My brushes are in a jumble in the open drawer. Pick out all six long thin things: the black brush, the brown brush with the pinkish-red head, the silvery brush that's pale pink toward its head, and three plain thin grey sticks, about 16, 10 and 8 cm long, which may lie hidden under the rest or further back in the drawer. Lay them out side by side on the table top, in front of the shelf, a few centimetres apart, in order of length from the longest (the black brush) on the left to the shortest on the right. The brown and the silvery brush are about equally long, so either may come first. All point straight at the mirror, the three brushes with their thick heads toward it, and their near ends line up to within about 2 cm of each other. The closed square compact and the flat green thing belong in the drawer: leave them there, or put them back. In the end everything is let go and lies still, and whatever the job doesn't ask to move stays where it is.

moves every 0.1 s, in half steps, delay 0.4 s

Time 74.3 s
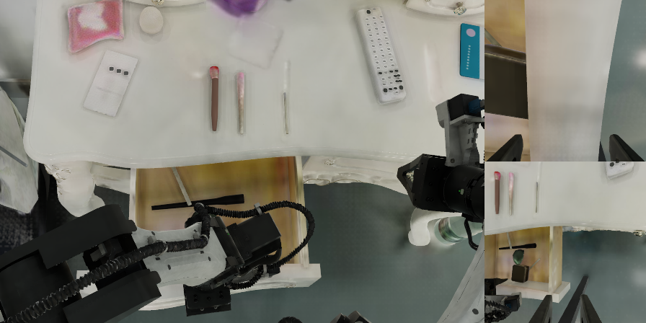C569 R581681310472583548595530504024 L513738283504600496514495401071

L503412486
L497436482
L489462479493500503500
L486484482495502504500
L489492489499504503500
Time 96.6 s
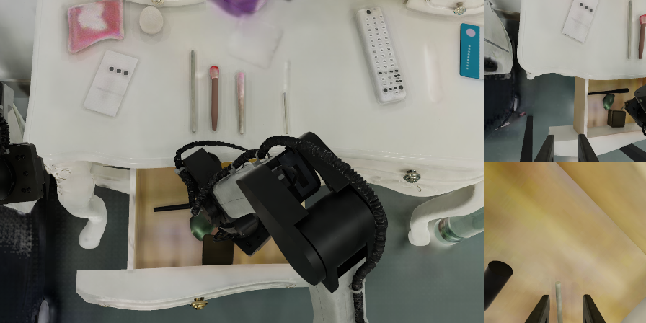C569 R532747304530595511568487428028 L450681312524583551596471503020

R509502494498502496500 L503494501
R500500500500502500500 L503494501
L503494501
L503496501
hold
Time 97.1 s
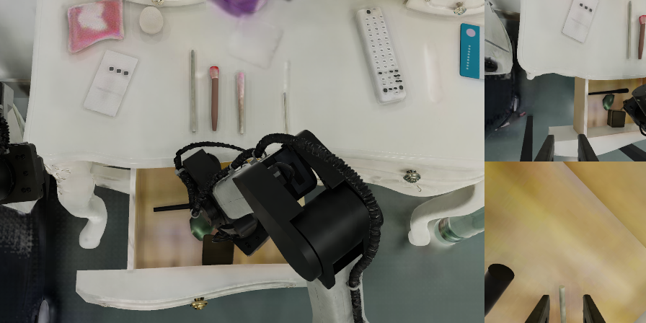C569 R532749304529595512568488428028 L450681312524583551596471503020

hold
hold
hold
R504504498
R506506498498500496500
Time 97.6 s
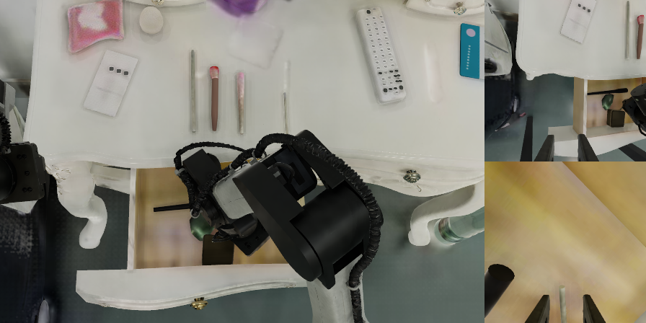C569 R532749304529595512567488427028 L451680312524583551596471502020

R507506497498500496480
R507508497498498496480
R509508494498498496491
R510506492
R511508491
R511508491496498495500
R511508491496498495500
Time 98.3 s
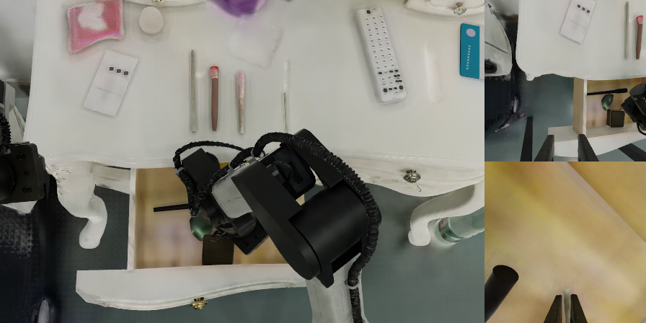C569 R531749305529595513567489427007 L451680312524582551596471502020

R511508491
R511506491
R511506491
R511506491496500495492
R511506491496500495492
R511506489
R511506489
R511506489
R511506489
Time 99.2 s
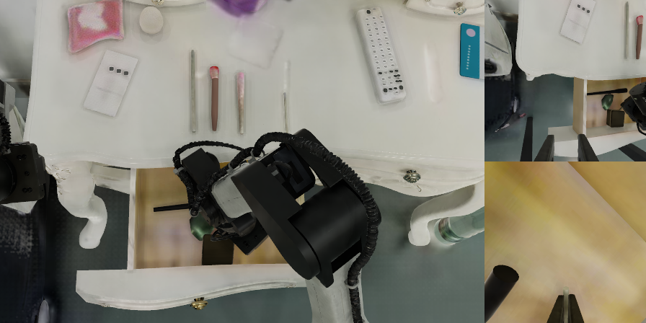C569 R531749305529595513567489427004 L451680312524582551596471502020

R511506489
R511506489
R511506491
R511506489
R511506489
R511506489
R511506489
R511506489
R511506489
R511506489
R511506489
R511506489
R525488507503498497497
R538470525507496497497
R551470531507496497497
R562468535508496499497
R556468536508494499497
R551468535508492499498
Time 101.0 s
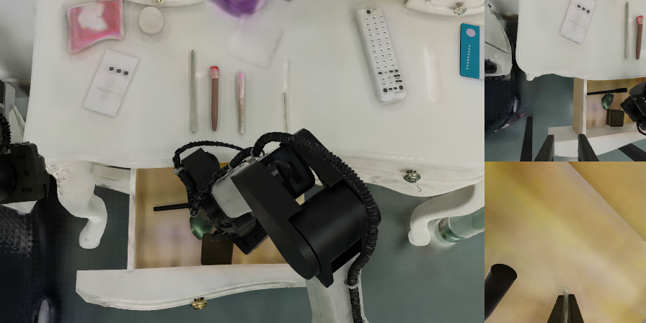C569 R532749305529595513567489427004 L451680312524582551596471502020

R532442530508492499498
R515416526508490499498
R495384524506484500498
R487368521504478498498
R482358542502464499498
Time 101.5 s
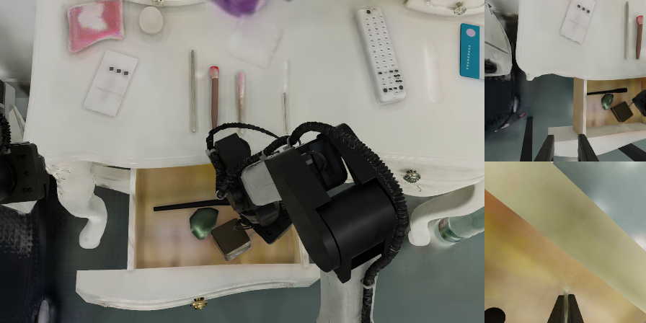C569 R541747309530595512565489425004 L451680312524582551596471502020

R485356554501450502498
R492380570497438499498
R498402581495430498498
R499422598496428500498
R492432611497424503498
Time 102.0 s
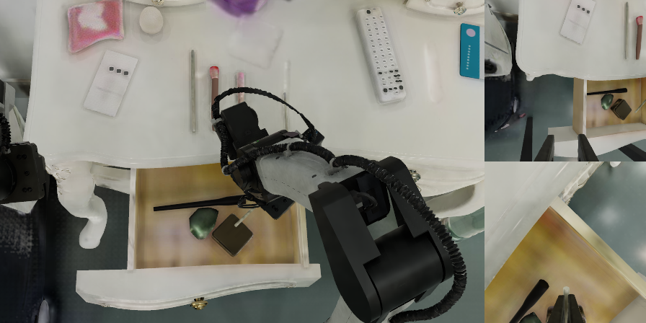C569 R538727318525594522573497432003 L451680312524582551596471502020

R487452611497426503498
R485466601495428504498
R485478584496436506498
R484482578499442507498
R482488572503452507498
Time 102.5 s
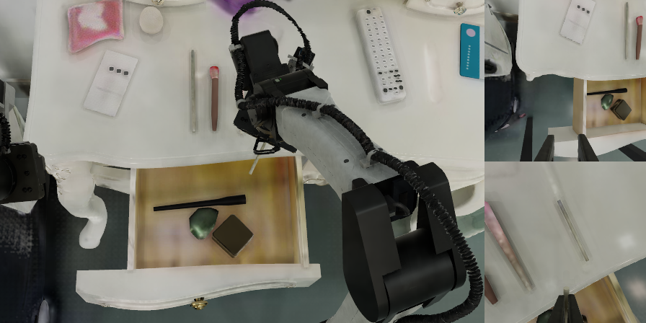C569 R537709341514593534592500462003 L451680312524582551596471502020

R483494574507458508498
R486518551503466507498
R492540529500472506497
R495542519502480506497
R494538522507486508497
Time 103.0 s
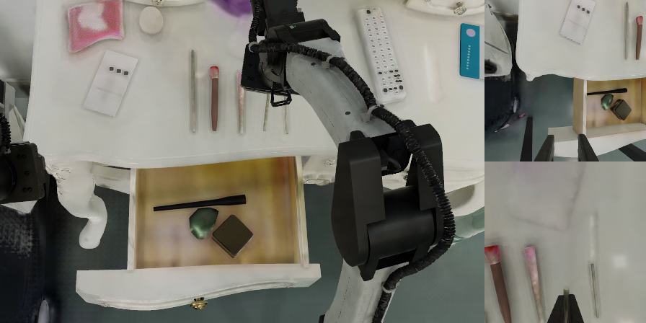C569 R536707359502593536600501492004 L451680312524582551596471502020

R494522517507490508497
R496512517507492508497
R497500514507496506497
R497494510506498504497
R497494510504498505497
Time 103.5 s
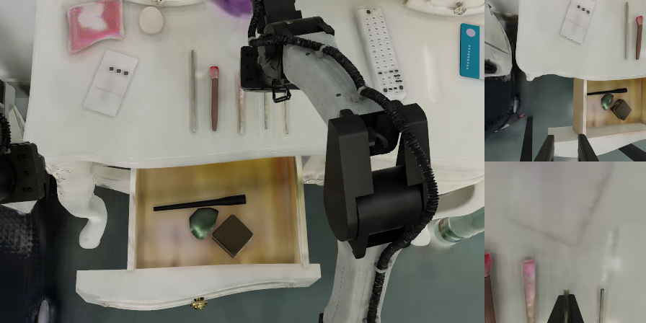C569 R536715361498595532600501503004 L451680312524582551596471502020

R497494510504498505497
R497494510504498505497
R499494509504498505497
R499494509504498505497
R497494510504498505497
R499494509504498505497
R499494509504498505497
R499494509504498505497
R499494509504498505497
R499494509504498505497
R497494510504498505497
R497494510504498505497
R499494509505498502497
R497494508
R497494508
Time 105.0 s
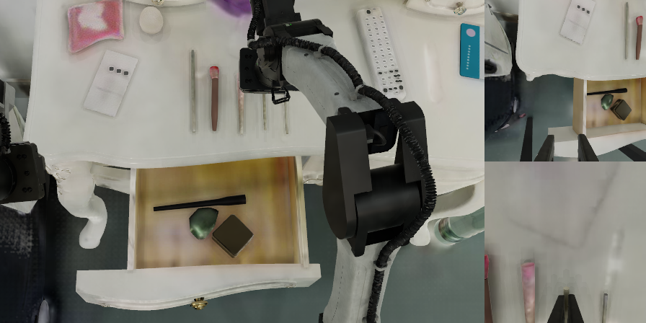C569 R535716362498595532600501504004 L451680312524582551596471502020

R499508507503498501497 L510524504498510505505
R499520507 L522550511496520512505
R499524507500498500497 L541570511494536517500
R500528504 L553576513494550522500
R500524500498498501497 L566584514496562528500
R498518501 L575590515502572532500
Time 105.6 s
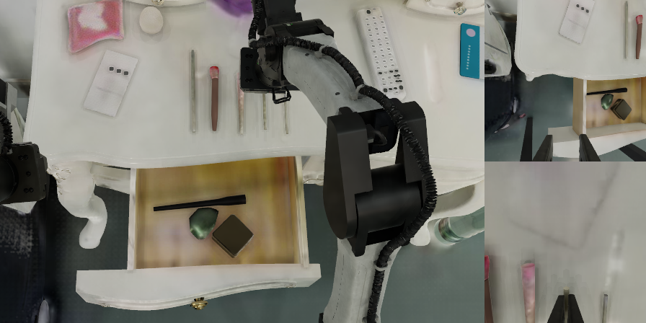C569 R535716362497595532600502503004 L451680312524582551596471501022

R500516500498498501497 L581596512505578533500
R499520498 L580598515507578534500
R501520497 L579596519514578533500
R501514497 L580598521517578532500
R499508498498498501516 L574594522520576528500
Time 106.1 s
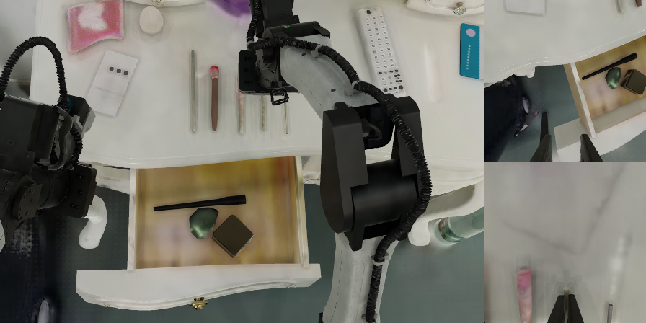C569 R535719362497595531600502503004 L467698312530589535592482465024

R500508500498498501516 L570588523521572526500
R500506500500498500511 L570572534524564521500
R500504500 L571560542526558515500
R499462503503498501500 L562554542524548512500
R499420503505498502500 L558548541523542508500
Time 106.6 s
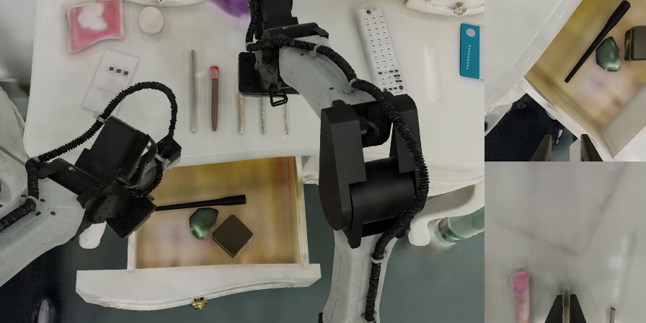C569 R535720362498595530600501503012 L486718312528593523565499424024

R513396484503498503500 L548544539520536507500
R525374466504498505500 L541544533516532507500
R553362439511496511500 L532540530513526505500
R573364420519496516500 L526538526510520504500
R593388389518494518500 L525534520507518501500
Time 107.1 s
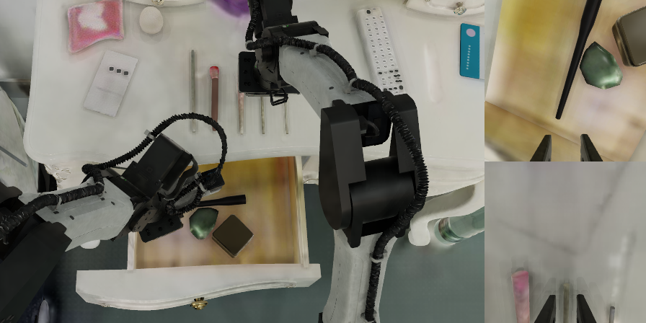C569 R535720362498596530600501503018 L497730313527594522538511408024

R595410379518494518500 L525532514504516498500
R588426371515490520500 L520524511501512497500
R584434366514488523500 L515516511500508500500
R577438367514486523500 L507506508
R571440367514484523500 L498500505497502503500
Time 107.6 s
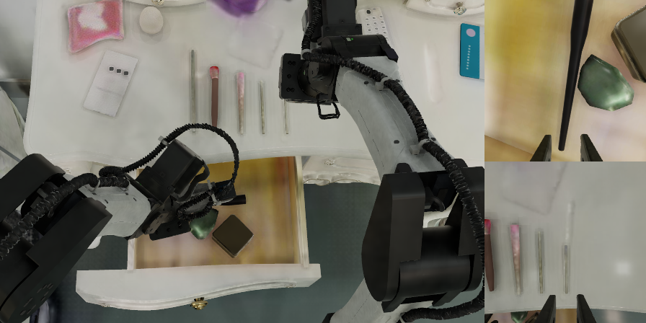C569 R547700351493593536600507501018 L502738316529593524524517404024

R554438383515482520500 L496502502
R540438397516480517500 L496504502
R519448414513478516500 L496504502
R507454426511478515500 L496504502
R488458455511478511500 L496504502
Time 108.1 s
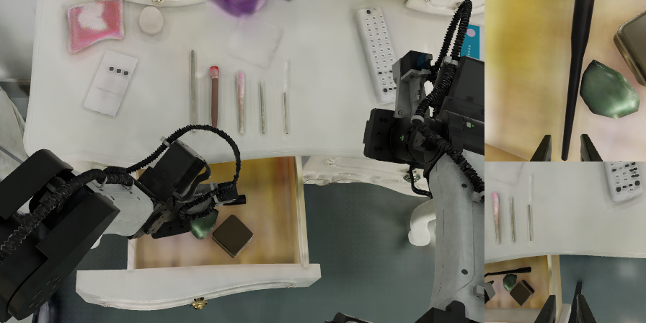C569 R572687327485587546598518497018 L503739317530592525521519404024

R478462477511480506500 L496504502
R472480490507484506500 L496504502
R478494494500490506500 L497504497
R483494496500494504500 L495508493
R483494496500494504500 L494508491
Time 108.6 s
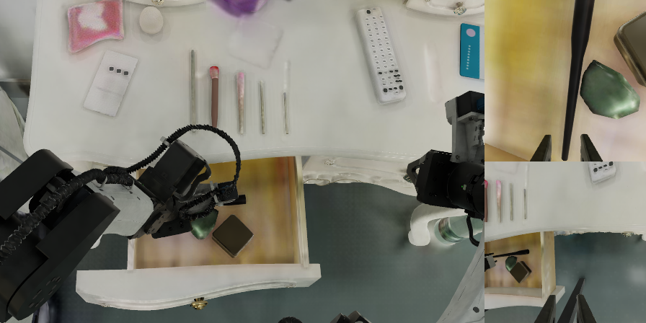C569 R584681311477584549596527500018 L503739317530592525521519404024

R483492496502496504500 L493508494
R485490495502496504500 L493508494
R485490495502496504500 L496508495
R485490495502496504500 L496508495
R485492495502496504500 L496508495
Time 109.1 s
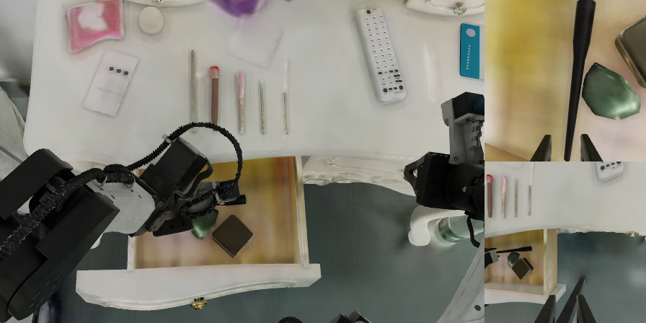C569 R583681311475584548596527503018 L504739317530592525520519404024

R485492495502496504500 L496508495
R486490497 L496508495
R486490497 L496508495
R486490497 L496508495
R486490497 L496508495
R486490497 L496508495
R487490499 L498506496
R488490498 L499502498
R489490500
R489490500503496503500
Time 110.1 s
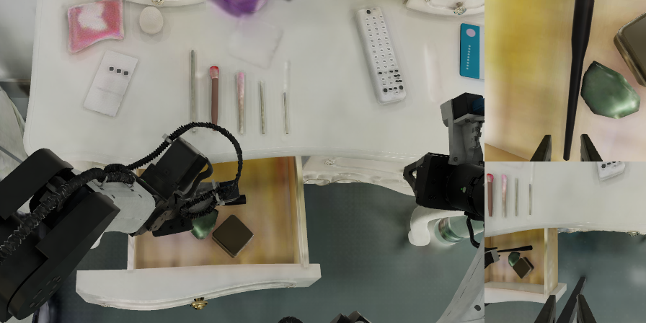C569 R583682311474584548596528502018 L503739317529593524520518404024

R489490500503496503500
R489490500503496503500
R489490500
R489490500
R492490501
R492490501
R494490500
R494490500
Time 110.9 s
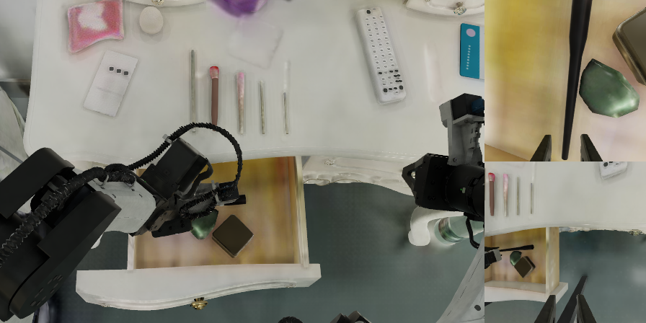C569 R582682310474584548596529502018 L503740317528593523520518404024

R494490500
R494490502
R494490502
R494490502
R496490502
R496490502
R496490502
R496490502
R497492503 L498524501498504501500
R497492503 L499546503496506502500
R496494502 L499550503496506502500
R498494501 L504538509
R498494501 L513516516509502494500
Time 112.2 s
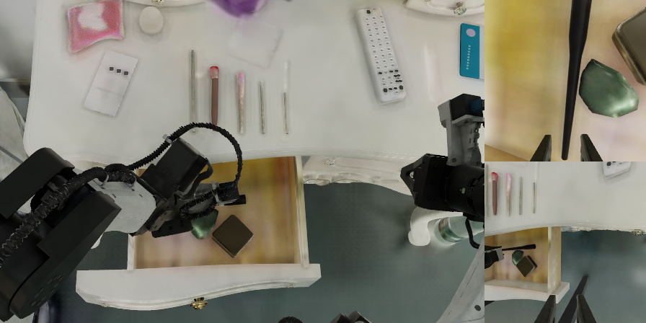C569 R582681310472583548595530503018 L503740317528593523519517403024

R498494501 L510516513507502495500
R498494501 L507514508505502496500
R498494501 L507516506505502496500
R498494501 L507516506505502496500
R498496501 L507516506505500496500
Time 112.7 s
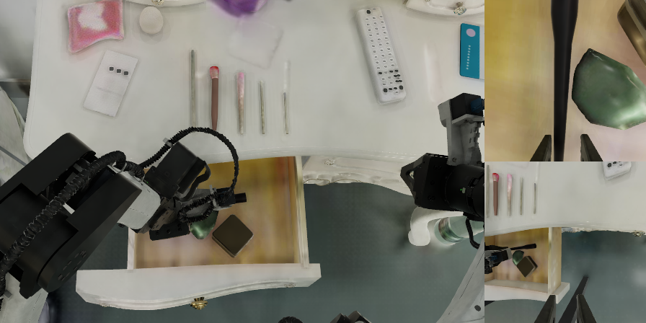C569 R582681310472583548595530504018 L502748316526595518517514403024

L509508507507502497500
L510502509509502496500
L509502507507502497500
L507502506507502497500
L506502504506502498500
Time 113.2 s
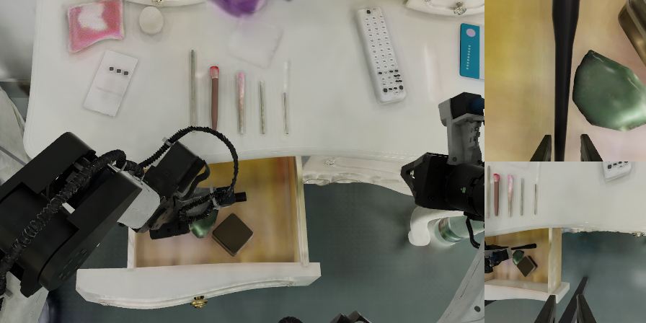C569 R582681310472583548595530504018 L502748317527594519518515403024

L505504502
L505504502
L505502502
L505502502
L505504502
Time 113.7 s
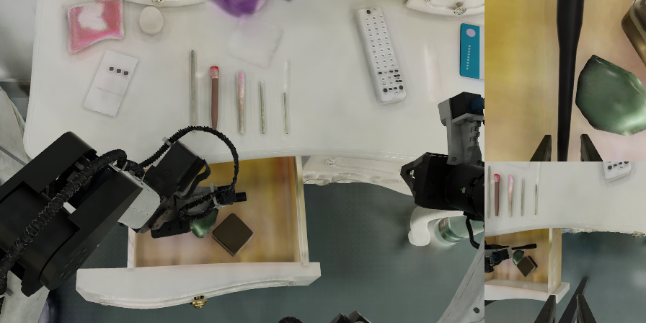C569 R581681310472583548595530504018 L503748318528594520518516403024

L505504502
L505504502
L505502502
L505502502
L503504501
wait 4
L499504498
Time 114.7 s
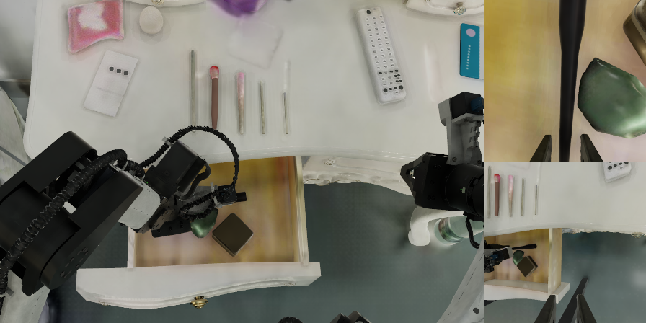C569 R581680310472583548595529504018 L503748318529593521518517403024

L496504495
L495504493
L493504494
L493504494
L484518481494498507500
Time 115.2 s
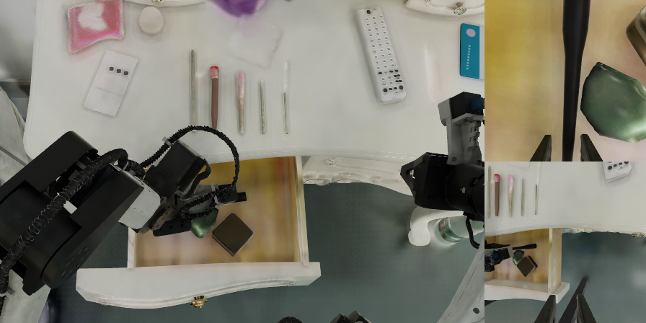C569 R581680310472583548595529504018 L504748319530593522518518403024

L473532470487498512500
L473534470487498512487
L473534470487498512487
L482528482490498508493
L489520494492498507500
L489522494493498509500
L488522492493498509500
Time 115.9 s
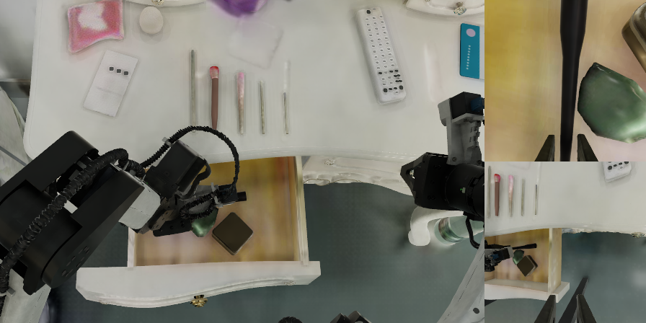C569 R581680310472583548595529504018 L504748319530593522517517403019

L487522488493498509500
L500500500500500500500
L500500500
hold
hold
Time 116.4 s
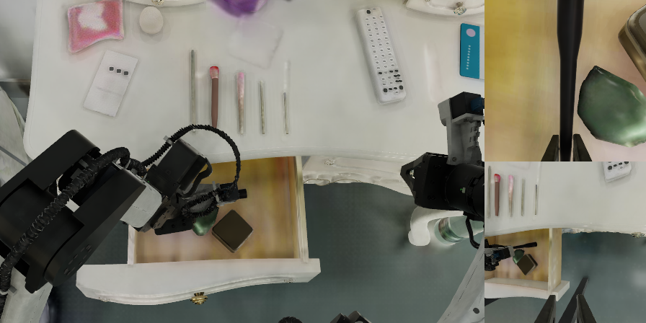C569 R581680310472583548595529504018 L505748319531593522517518403012

hold
L500500500
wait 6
L498474496498498501500
L500448494497496499500
L497424482497494497500
L496400474497492497500
L509364479498484486500
L518344480497480477500
L500350500493458477500
L483360522488436481500
L469396556482412488500
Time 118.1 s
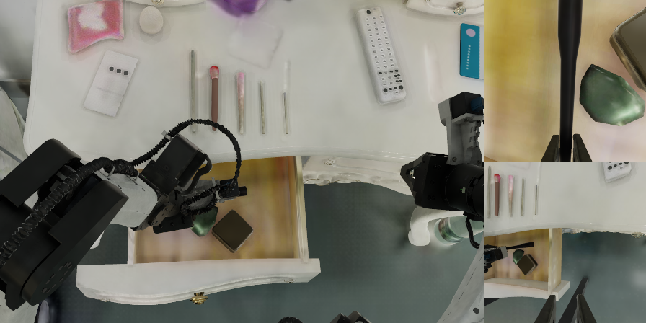C569 R581680310472583548595529504018 L504739319531592523519518403012

L459424579477394492500
L448434605481380495500
L440440633488370498500
L435458611487380499500
L441474578483394500500
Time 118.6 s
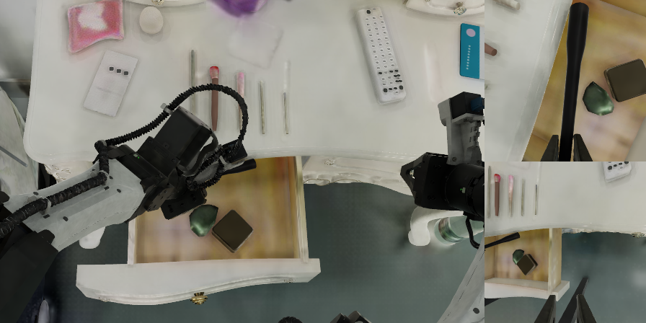C569 R581680310472583548595529504018 L506717321535590526544508411013

L445484557483408500500
L449486551486418502500
L451494544488428503500
L455500542490434502500
L461514537496446502500
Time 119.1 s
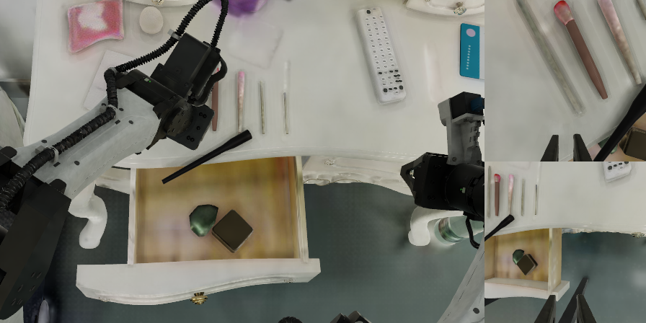C569 R581680310472583548595529504018 L500708345519591537590499457012

L469524534501456502500
L472536516500468504500
L475542508502478506500
L478522509506484504500
L478508509506488504500
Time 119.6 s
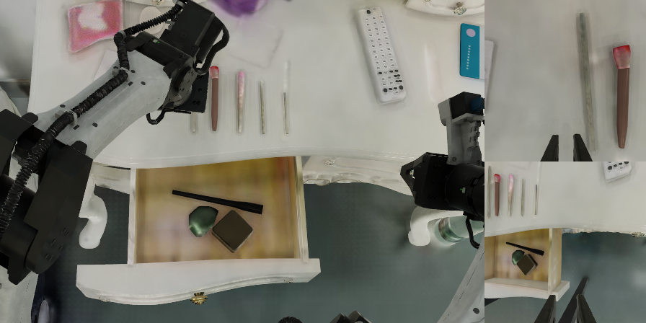C569 R581680310472583548595529504018 L496711354508593535600494492012

L487490512508492503500
L497480514507496501500
L494480511507496501500
L494482511507496501500
L494482511507496501500
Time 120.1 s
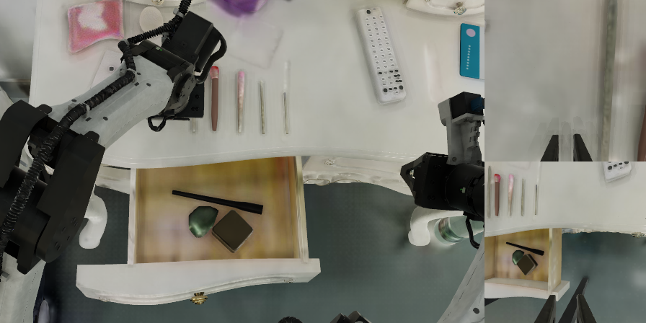C569 R581680310472583548595529504018 L494718354506594533600494499012

L494482511505496502500
L494482511505496502500
L494482511507496501500
L494482511507496501500
L494482511505496502500
L494482511505496502500
L494482511505496502500
L494482511505496502500
L494482511505496502500
L494482511505496502500
L492484507505496502500
L491490504503496503500
L492492501
L494492500
L494492500
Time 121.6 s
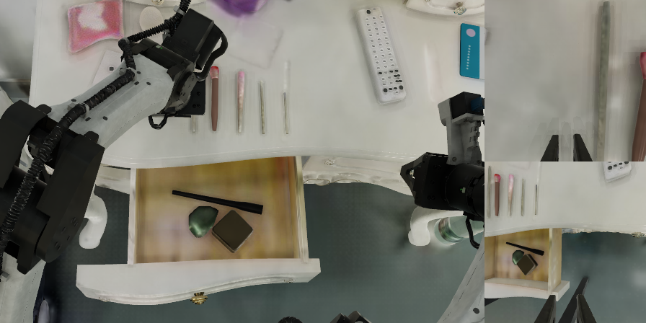C569 R581680310472583548595529504018 L495717355506594535600494499012

L494492500
L494492500
L496492500
L496492500
L496492500
L497492499
L497492499
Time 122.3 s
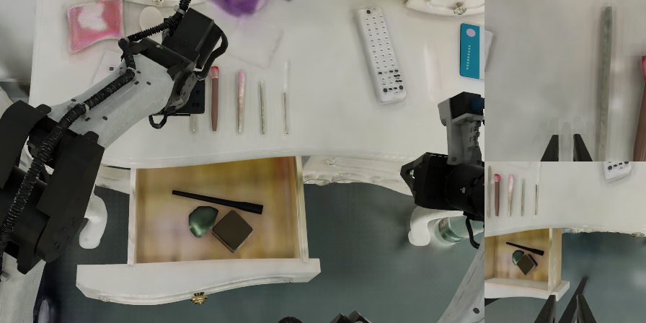C569 R581680310472583548595529504018 L494717355505593536600495500012

L497494499
L497494499
L497494499
L497494499
L497494499
L498456501503502501500
L501418502506504500500
L518414475502522499500
L534420445497538499500
L562446419498564501515
L590476403500584500515
L608510383496600502508
L611528379498608501500
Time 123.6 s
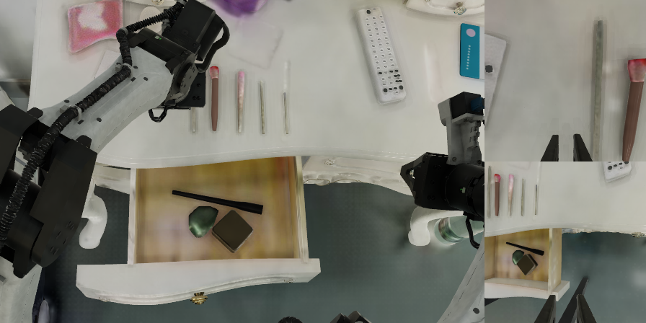C569 R581680310472583548595530504018 L494710356505593537600495499012

L612534387502610499500
L612532394505612496500
L611554403502614495500
L609578406500614496500
L605586425501608493500
